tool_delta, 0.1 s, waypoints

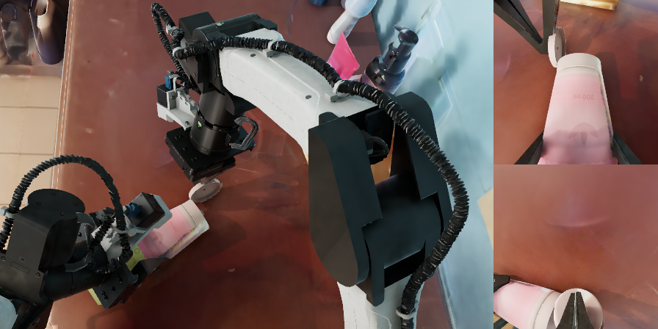R 30 663 346, -12 98 -16, 81 19 56, 0. L -30 682 252, 66 57 48, 59 0 -81, 55. Camera 699, 13 86 49, 99 -15 0

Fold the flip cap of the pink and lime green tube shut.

R489506497497497501500 L498498499502500500489
